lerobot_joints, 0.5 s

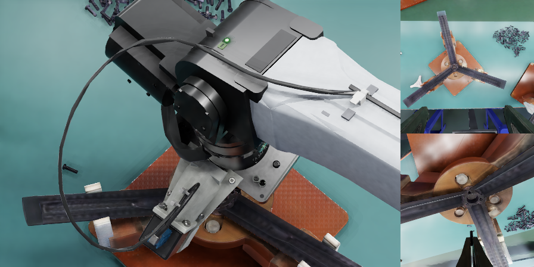R joints 57 109 95 -70 15 -96, 245 -15 135, 26 -6 -96, 46 88 7, 5. L joints 13 77 99 -85 7 10, 272 350 316, 48 -2 -88, 0 -100 2, 92. Camera -95 -25 836, 45 6 -89, 16 -99 1
{"right_j1.pos": 56.7, "right_j2.pos": 109.3, "right_j3.pos": 95.0, "right_j4.pos": -70.5, "right_j5.pos": 14.8, "right_j6.pos": -95.7, "right_grip.pos": 5, "left_j1.pos": 12.7, "left_j2.pos": 76.7, "left_j3.pos": 99.3, "left_j4.pos": -84.8, "left_j5.pos": 7.0, "left_j6.pos": 10.3, "left_grip.pos": 100}

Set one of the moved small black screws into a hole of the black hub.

{"right_j1.pos": 59.5, "right_j2.pos": 111.5, "right_j3.pos": 93.1, "right_j4.pos": -68.7, "right_j5.pos": 18.3, "right_j6.pos": -101.5, "right_grip.pos": 0, "left_j1.pos": 12.7, "left_j2.pos": 76.7, "left_j3.pos": 99.3, "left_j4.pos": -84.8, "left_j5.pos": 7.0, "left_j6.pos": 10.3, "left_grip.pos": 100}
